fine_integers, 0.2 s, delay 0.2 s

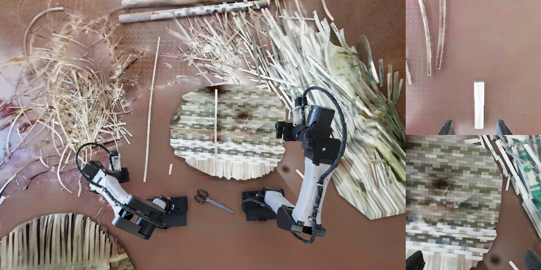R 279 -283 303, 47 -3 -88, -4 -100 1, 93. L 159 425 38, 15 2 -99, 11 -99 0, 40. Camera 105 56 1088, 20 -2 -98, -7 -100 1
27901,-28340,30256,30286,-568,7589,9320,15898,42533,3829,-31158,-1724,-2357,4009

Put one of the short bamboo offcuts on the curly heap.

27899,-28338,30256,30286,-567,7589,9320,15654,42142,3105,-31140,-1858,-2361,2798
